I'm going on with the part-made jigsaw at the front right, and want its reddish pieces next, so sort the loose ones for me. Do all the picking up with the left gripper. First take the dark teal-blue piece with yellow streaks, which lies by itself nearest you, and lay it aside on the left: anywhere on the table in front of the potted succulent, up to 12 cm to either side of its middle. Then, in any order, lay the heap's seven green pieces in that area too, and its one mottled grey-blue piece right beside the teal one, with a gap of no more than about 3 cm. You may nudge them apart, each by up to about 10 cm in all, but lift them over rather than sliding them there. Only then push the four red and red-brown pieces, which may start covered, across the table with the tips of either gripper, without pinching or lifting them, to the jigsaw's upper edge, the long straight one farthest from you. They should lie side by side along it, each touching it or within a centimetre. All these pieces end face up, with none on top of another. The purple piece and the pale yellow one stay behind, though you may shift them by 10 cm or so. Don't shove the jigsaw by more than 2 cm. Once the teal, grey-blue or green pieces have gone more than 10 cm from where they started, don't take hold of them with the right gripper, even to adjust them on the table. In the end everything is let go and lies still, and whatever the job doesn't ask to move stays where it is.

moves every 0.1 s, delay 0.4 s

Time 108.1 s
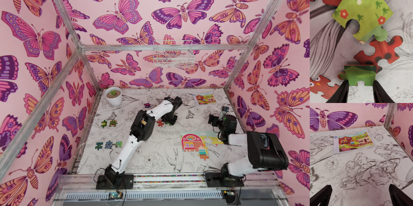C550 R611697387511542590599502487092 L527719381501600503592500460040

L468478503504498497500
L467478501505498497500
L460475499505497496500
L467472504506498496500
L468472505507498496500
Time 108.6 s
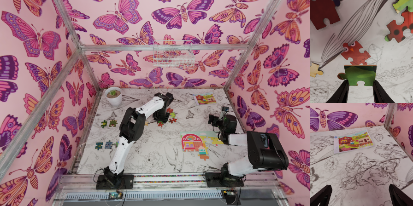C550 R611697387511542590599502487092 L512708377501600501594499467040

L467476503506499496500
L459479498505498497500
L466478502505498497500
L466477503506498497500
L466478502506499498500
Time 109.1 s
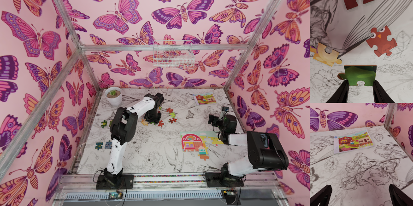C550 R611697387511542590599502487092 L498707375501600500596499472040

L458480497505499498500
L466479500505499498500
L466480500505499498500
L465481500505499499500
L457482496504499499500
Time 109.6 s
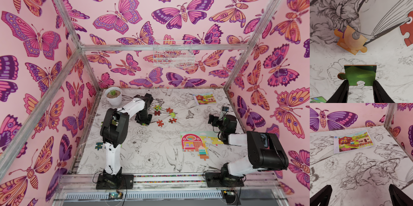C550 R611697387511542590599502487092 L482707372501600499597499478040

L464481498504499499500
L465481498505499499500
L464482497504500499500
L457483494504499500500
L464483497504499500500
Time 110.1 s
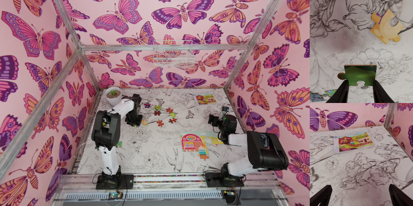C550 R611697387511542590599502487092 L467706370501600498599499484040

L465483495504500500500
L463483495504500500500
L456484493503499501500
L464483495503500501500
L465483494503501501500
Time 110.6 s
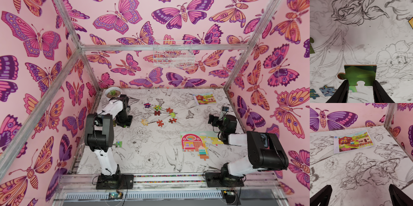C550 R611697387511542590599502487092 L453706368501600497599498490040

L463484491502501501500
L455484489502499501500
L463484490
L465486491502500501500
L464488491501501502500
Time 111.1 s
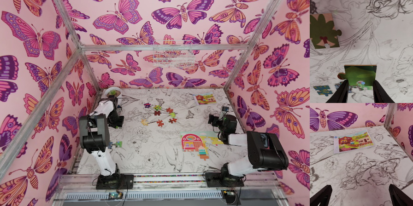C550 R611697387511542590599502487092 L438706366502600497600498494040

L457490490501499502500
L466490493
L470500495501501502500
L474506498501502502500
L472510499501501502500
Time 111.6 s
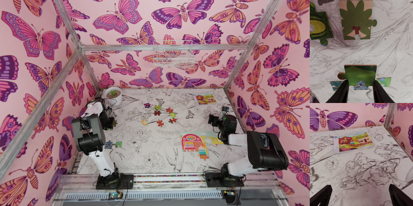C550 R611697387511542590599502487092 L423706362503600497600497500040

L478506499
L484507499
L489507500502502502500
L489508500
L489507500
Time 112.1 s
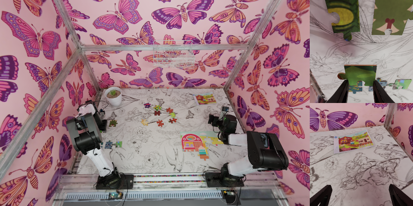C550 R611697387511542590599502487092 L412710360502600495600498503040

L489504501
L491503501
L492503500
L493503500
L492503500
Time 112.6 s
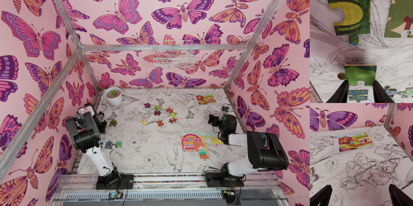C550 R611697387511542590599502487092 L410715359502600495600498503040

L492500500501500501514
L493497500501500501514
L494495500501500501509
L494494500
L494494500
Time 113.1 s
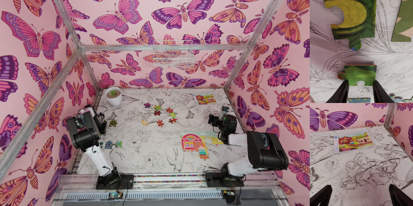C550 R611697387511542590599502487092 L409719359502600496600498503042

L494494499
L494494499
L494494499
L494494499
L494495499
L494495499
L495495500
L497495501
L498495502
L498495502
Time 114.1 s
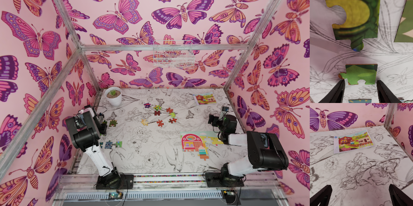C550 R611697387511542590599502487092 L409719359502600496600498503053

L498495502
L498495502
L498495502
L498495502
L498495502
L498495502
L499495502
L496475507508500504500
L493455512514500508500
L507451514515499507500
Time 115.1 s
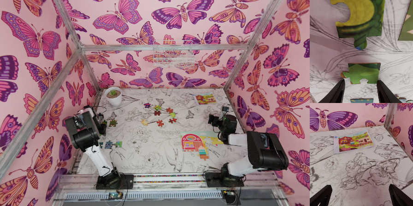C550 R611697387511542590599502487092 L408719359502600496600498503053

L523460513512499505500
L530479509505498501500
L540496507502497498500
L543502505502495498500
L546502506504494499500
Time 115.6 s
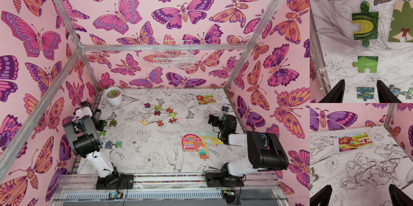C550 R611697387511542590599502487092 L407707363494599509600506503053

L533500507505494499500
L531499510507493500510
L532499512508492500510
L540500513508493500506
L533499512507494500500
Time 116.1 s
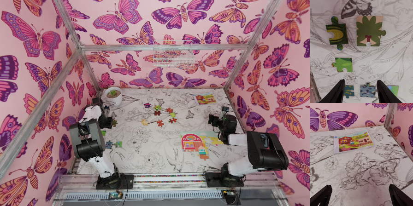C550 R611697387511542590599502487092 L423704366495599512600505501053

L530499512507493500500
L531500511507492500500
L539500512508493500500
L532500510507494500500
L530499511508493500500
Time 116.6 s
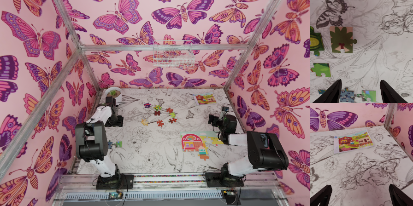C550 R611697387511542590599502487092 L437704370494598518600505504063

L531500512508492500500
L538500514508492501500
L531501511507494500500
L530502513507493500500
L531502517507492500500
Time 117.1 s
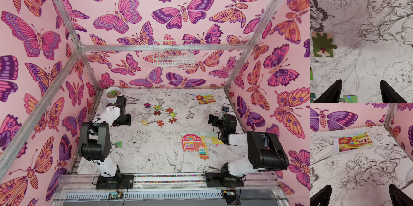C550 R611697387511542590599502487092 L449703373493597523600505508063

L539502519508493501500
L533501517507494500500
L531500517508493500500
L532500517508492500500
L540501519509493500500
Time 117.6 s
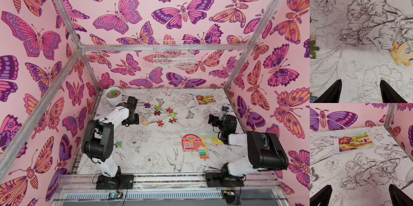C550 R611697387511542590599502487092 L463703375492595529599505511063

L533502515507495500500
L532502515507494500500
L533501516507493500500
L540501518508493500500
L532502512506494500500
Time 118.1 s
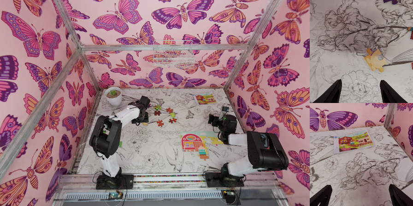C550 R611697387511542590599502487092 L478703380491593535599505513063

L531503510506494501500
L532503512506493501500
L538504515507493501500
L530505509506495501500
L529506507505495502500
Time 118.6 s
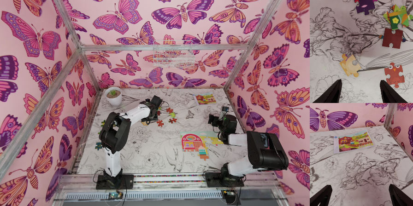C550 R611697387511542590599502487092 L492703384491591541599503516063

L531504509506494502500
L539503514507493502500
L528505508505494502500
L528507505505495502500
L529507506505494502500
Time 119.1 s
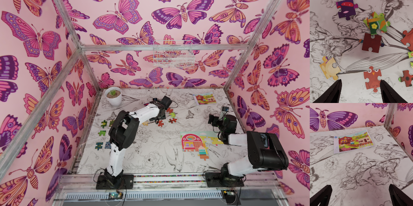C550 R611697387511542590599502487092 L505703389489588546598502519063

L537506512506494502500
L527507508505495502500
L527510503504495503500
L526511503504495504500
L530510508505495503500
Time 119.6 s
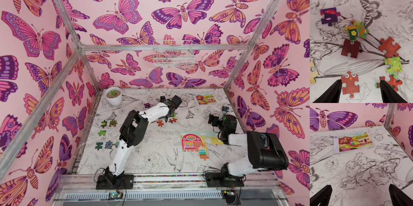C550 R611697387511542590599502487092 L519702394488585552597500523063

L523519504504495504500
L515523499503496504500
L509525498502496504500
L507522500502496503500
L507516501503497502500
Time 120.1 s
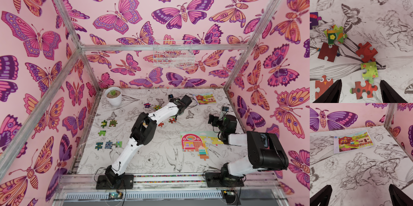C550 R611697387511542590599502487092 L533703398487582556597497526063

L505514500502497502500
L504515499502498502500
L504517499502498502500
L504519498502498502500
L504521498502499502500
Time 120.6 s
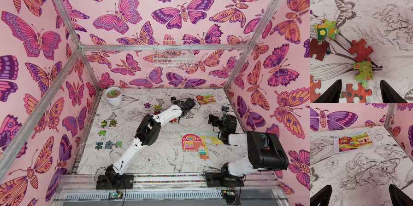C550 R611697387511542590599502487092 L536708399484581557596499528063

L504521498502499502500
L503519498
L503517498502499502500
L502516498501499502500
L502516497501499503500
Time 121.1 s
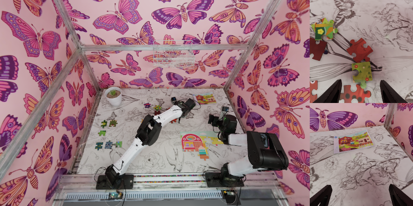C550 R611697387511542590599502487092 L537710399484580557596499528063

L502516497501499503500
L502516497501499503500
L502514497
L502513497
L502512497
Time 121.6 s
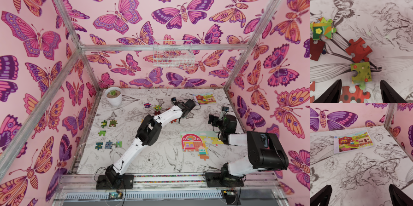C550 R611697387511542590599502487092 L537711399484580558596498528063

L502513497
L502513497
L502513497
L502513497
L502513497
L502512498
L500509498
L499505500
L498501501
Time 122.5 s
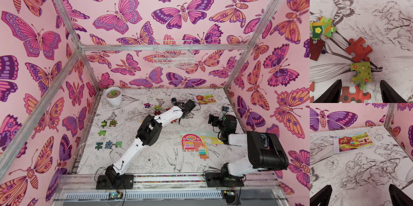C550 R611697387511542590599502487092 L537712399484580558596499528063

hold
hold
hold
hold
hold
